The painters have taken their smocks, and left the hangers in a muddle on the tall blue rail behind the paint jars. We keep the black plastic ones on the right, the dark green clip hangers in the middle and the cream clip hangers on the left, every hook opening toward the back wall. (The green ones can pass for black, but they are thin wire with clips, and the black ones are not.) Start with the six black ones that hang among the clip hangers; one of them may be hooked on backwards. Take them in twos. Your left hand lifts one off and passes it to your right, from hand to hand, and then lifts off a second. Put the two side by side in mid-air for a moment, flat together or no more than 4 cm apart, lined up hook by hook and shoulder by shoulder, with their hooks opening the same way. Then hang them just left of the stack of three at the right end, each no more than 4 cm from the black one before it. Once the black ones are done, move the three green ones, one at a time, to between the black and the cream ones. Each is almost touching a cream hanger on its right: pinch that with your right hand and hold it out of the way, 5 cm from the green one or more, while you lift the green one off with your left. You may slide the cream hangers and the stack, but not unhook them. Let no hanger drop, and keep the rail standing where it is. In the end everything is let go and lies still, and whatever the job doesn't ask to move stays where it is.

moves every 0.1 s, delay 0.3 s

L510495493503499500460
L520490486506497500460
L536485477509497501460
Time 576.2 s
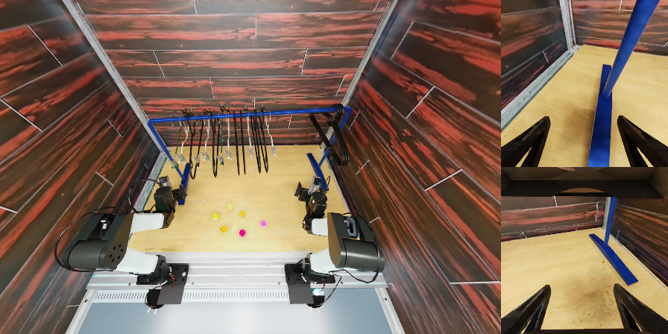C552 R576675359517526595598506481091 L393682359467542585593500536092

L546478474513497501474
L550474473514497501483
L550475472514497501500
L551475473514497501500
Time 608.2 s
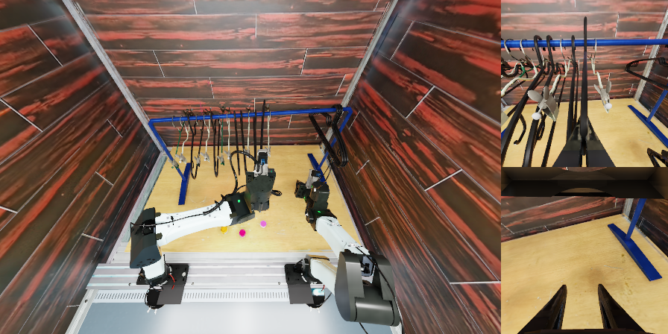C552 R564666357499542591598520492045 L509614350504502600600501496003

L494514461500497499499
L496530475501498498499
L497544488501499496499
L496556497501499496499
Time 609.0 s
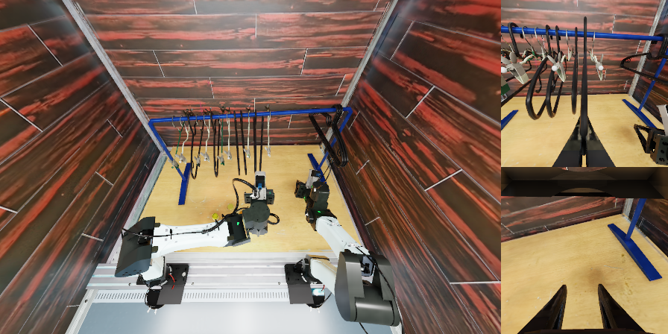C552 R564666357499542591598520492045 L508626335506499600600496494003

R481495491499502511500 L492577501502500509499
R466487488500502517500 L481560500504501524499
R458482486501502521500 L473545499506503537499
R452479485501502523500 L468530498506504545499
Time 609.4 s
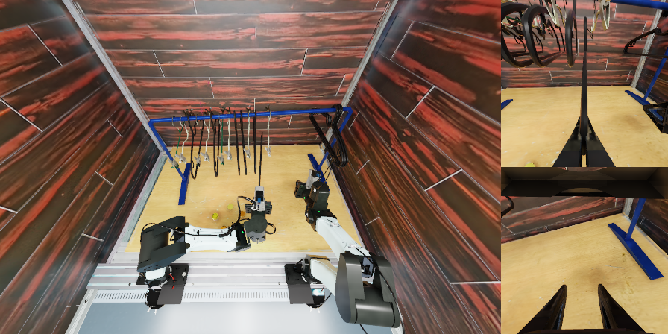C552 R562664356497542591597524493045 L508651335505500600600500495003

R452476485502503523500 L468522498506505547499
R451476489502503523500 L470518498505506550499
R450474493503503522500 L472513498505506551499
R450474498503503520500 L476505498505506548499
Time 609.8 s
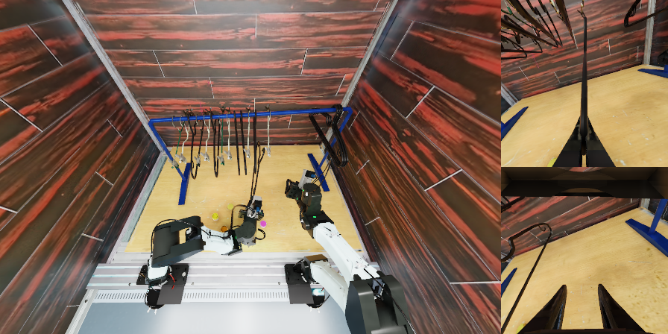C552 R545657351485536592590543498045 L499664335508499600593537493003

R449474501503502518500 L479500497504506546499
R456480506502501512500 L484497497503505536499
R463485509501500508500 L488496496502504527499
R481493507501501503500 L493499496501502515499
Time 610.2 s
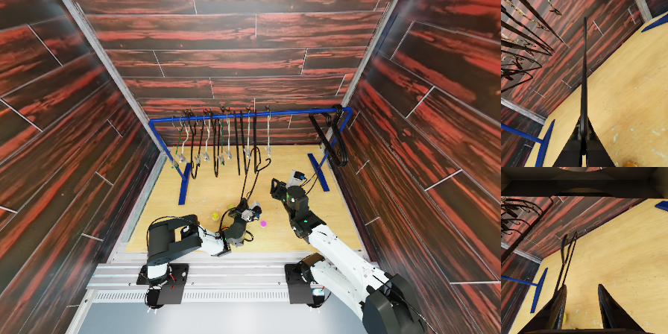C552 R525649348474530592580560503045 L490668335513501599565576490003

R493498504501500500500 L495504496500501506499
R500499502 L495506497
R501499502 L495507497
R501500502 L495507497
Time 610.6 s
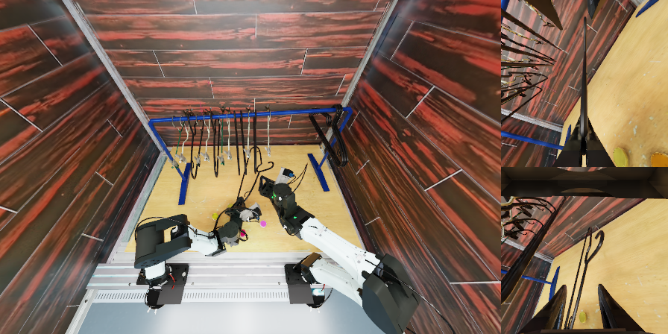C552 R516647349471529591576565504045 L489665335516501599552585491003

L495507497
L495507497
L495507497
L496505497
L498502498
R500502501
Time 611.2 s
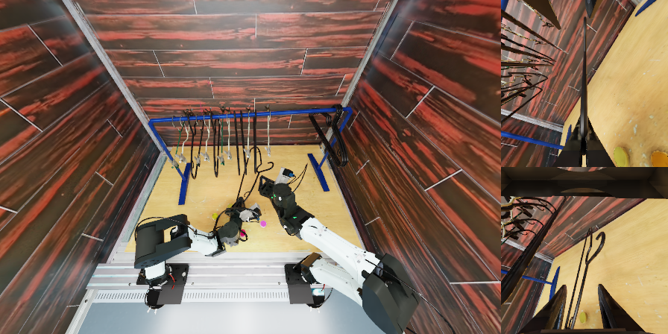C552 R516646349471528591576565504045 L488666335516502599550586490003

R500502501
R500503501
R500503500
hold
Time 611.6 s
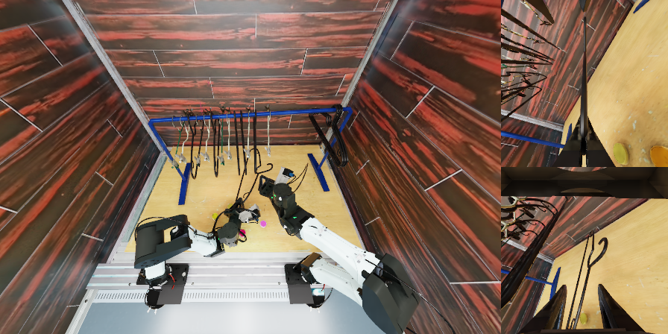C552 R516646350471527592576564505045 L487667334516503599550586490003

hold
hold
hold
R500500510499506513500
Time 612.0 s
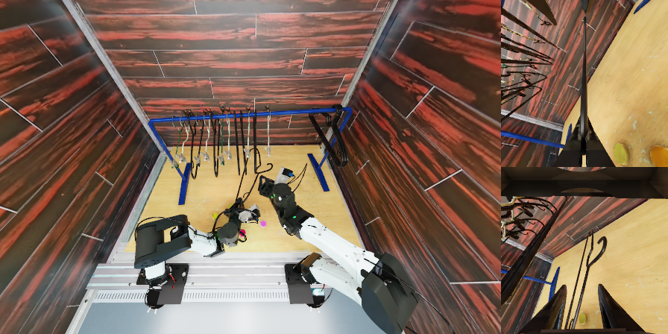C552 R516646350471528592577564505045 L487666334516502599550586490003

R499499521499510525500
R496506528497513532500
R495508530497513534500
R492507531498510530500
R489504534499508527500
R488500537501504517500
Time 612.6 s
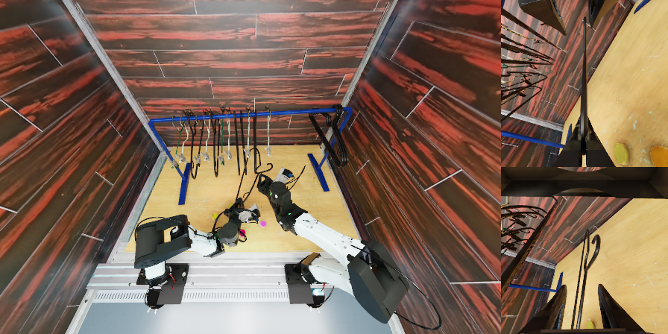C552 R515653356475528593563577493045 L487666334516502599550586490003

R487499537502501508500
R491497523502499503500
R494497509501499502500
R496495500500499501460
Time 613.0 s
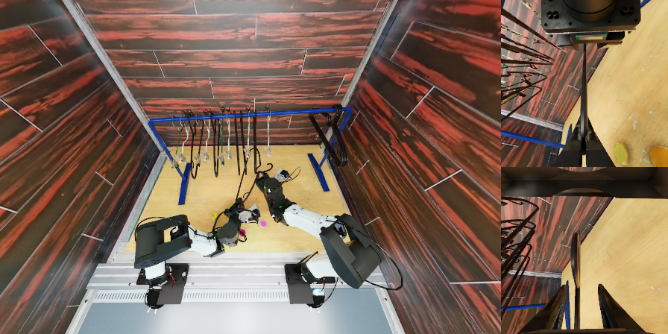C552 R512659366478529593550585486045 L487666334516502599550586490003

R497495500500499501460
R498495500500499501474
R499497500500499501495
R498497499
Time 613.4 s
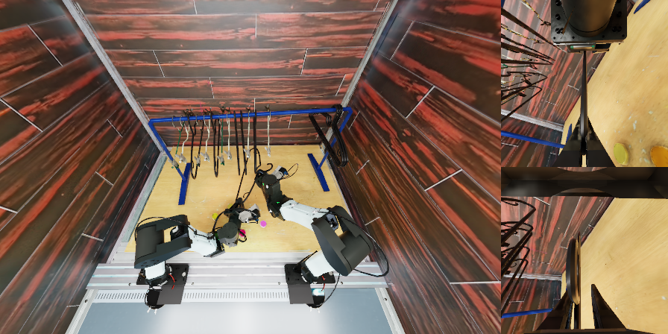C552 R512660369478528593550585486015 L487667334516503599549586490003

R498497499
R498497499
R498497500
R498497500
R499497500
R499497500
R499498500
R499498499
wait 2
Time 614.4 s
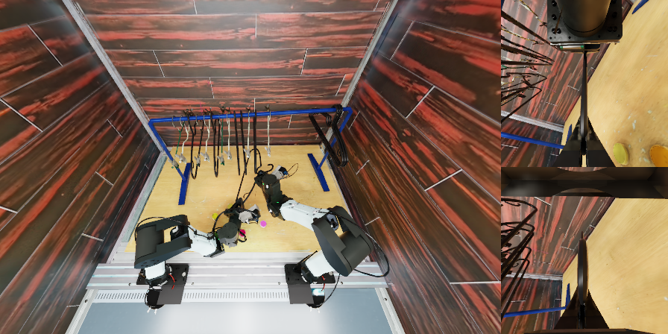C552 R512659369478528594550586486004 L488667334516503599549587490003

hold
hold
hold
L499499498500499499521
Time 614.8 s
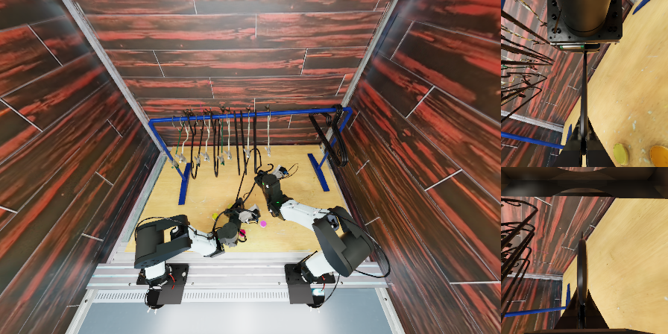C552 R512659369478528594550586486004 L488666334516502599549586490003

L498498497500499499521
L491497483500496497516
R502499501 L487498469500495497500
R503498501 L496492457499496489505
R505499500501500499496 L507485455498497480505
R512501497500495498496 L517473471497497471500
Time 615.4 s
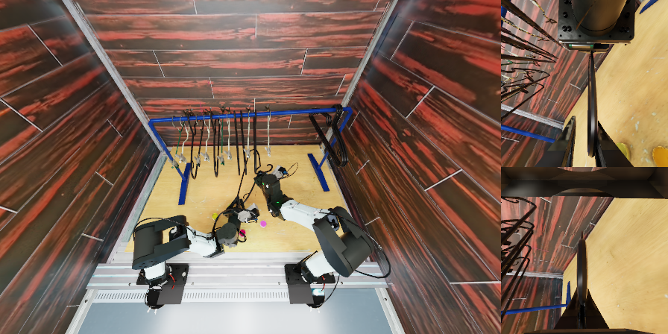C552 R511659368476529593549586486004 L486664331512501599554584493022

R520503493500490497496 L523467487497496467500
R540507491500488496496 L525464506496495468500
R551510489501486495496 L524467516496495472500
R559510491502489496496 L523470523495495475500
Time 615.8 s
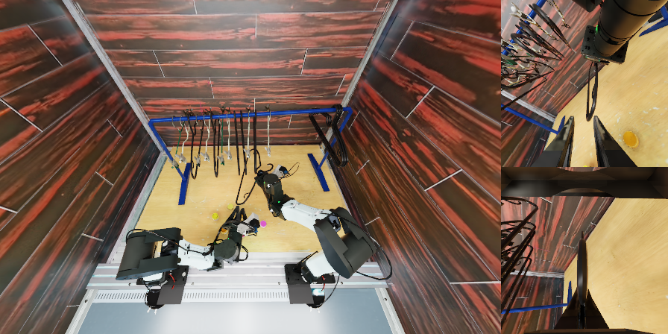C552 R514658368474528592549587488004 L491654319511498599577564493026

R559507492503490496496 L522472528494494476500
R548505495503493497496 L522473529494495478500
R540504497502496498496 L523475528494495479500
R520504498501498498496 L520479522495497484500
